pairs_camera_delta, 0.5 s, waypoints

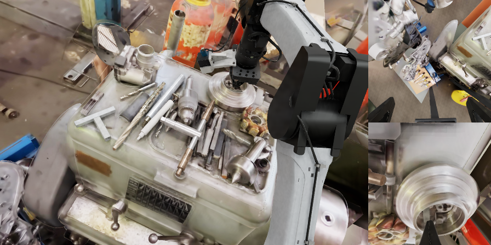R 140 -105 695, -9 49 87, 9 -86 50, 0. L -368 22 220, -27 13 95, 95 -15 29, 94. Camera 558, 18 -57 -80

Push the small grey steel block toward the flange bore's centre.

R: position x=+0 y=+7 z=+8 rotation rx=-1.9 ry=-0.7 rz=-0.1 | L: position x=+0 y=+0 z=+0 grip=+1
